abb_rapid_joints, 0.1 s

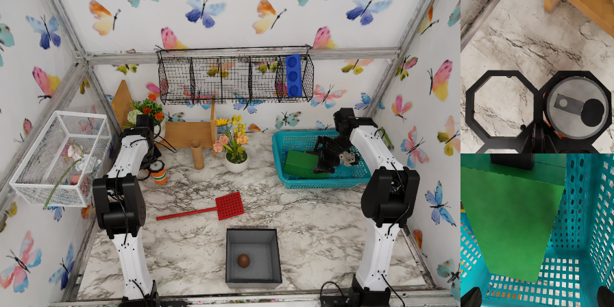R joints 0 123 115 -68 -17 100, 469 -270 128, 23 30 -92, -96 21 -17, 90. L joints 4 122 108 -56 -15 -32, 484 383 122, 32 30 -90, 62 -78 -4, 7. Camera -132 63 886, 65 -1 -76, -2 -100 -1
T_ROB_R: MoveAbsJ [0.4,123.1,114.5,-67.7,-17.3,100.1], vmax, fine, tool0;
T_ROB_R: g_MoveTo 89.6;
T_ROB_L: MoveAbsJ [3.5,121.9,108.4,-56.2,-15.0,-31.9], vmax, fine, tool0;
T_ROB_L: g_MoveTo 7.5;

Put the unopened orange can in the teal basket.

T_ROB_R: MoveAbsJ [6.1,115.1,103.8,-57.9,-10.2,97.3], vmax, fine, tool0;
T_ROB_R: g_MoveTo 88.8;
T_ROB_L: MoveAbsJ [2.1,117.0,107.6,-57.2,-13.3,-29.9], vmax, fine, tool0;
T_ROB_L: g_MoveTo 0.0;
